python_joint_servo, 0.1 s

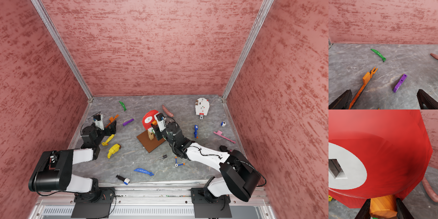R joints 44 81 41 26 4 3, 323 -9 219, 75 62 -25, 64 -77 0, 30. L joints 5 83 20 50 11 -3, 385 298 142, 96 -13 -24, -11 -99 9, 90. Camera -124 -60 889, 64 0 -77, 0 -100 0
right.servo_j([0.766, 1.406, 0.709, 0.446, 0.070, 0.046])
right.gripper.move(0.030)
left.servo_j([0.091, 1.451, 0.342, 0.864, 0.199, -0.053])
left.gripper.move(0.090)

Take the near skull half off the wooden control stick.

right.servo_j([0.773, 1.330, 0.711, 0.372, 0.069, 0.046])
right.gripper.move(0.000)
